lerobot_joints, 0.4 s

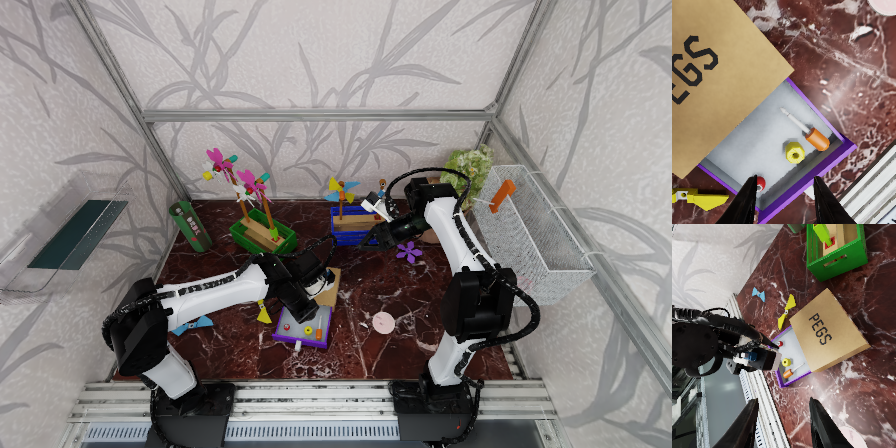R joints 6 100 96 -84 -55 -35, 308 -138 269, -5 81 -58, 64 -42 -65, 37. L joints -53 95 70 -52 3 -2, 200 21 108, 9 -21 -97, -79 -61 6, 38. Camera -134 -61 878, 65 0 -76, -1 -100 0
{"right_j1.pos": 5.7, "right_j2.pos": 100.4, "right_j3.pos": 96.4, "right_j4.pos": -84.0, "right_j5.pos": -54.9, "right_j6.pos": -35.0, "right_grip.pos": 40, "left_j1.pos": -53.2, "left_j2.pos": 95.3, "left_j3.pos": 70.0, "left_j4.pos": -51.5, "left_j5.pos": 3.1, "left_j6.pos": -1.9, "left_grip.pos": 41}

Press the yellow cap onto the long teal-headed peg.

{"right_j1.pos": 5.7, "right_j2.pos": 100.4, "right_j3.pos": 96.4, "right_j4.pos": -84.0, "right_j5.pos": -54.9, "right_j6.pos": -35.0, "right_grip.pos": 41, "left_j1.pos": -56.1, "left_j2.pos": 98.5, "left_j3.pos": 68.3, "left_j4.pos": -52.5, "left_j5.pos": 0.9, "left_j6.pos": -3.3, "left_grip.pos": 42}
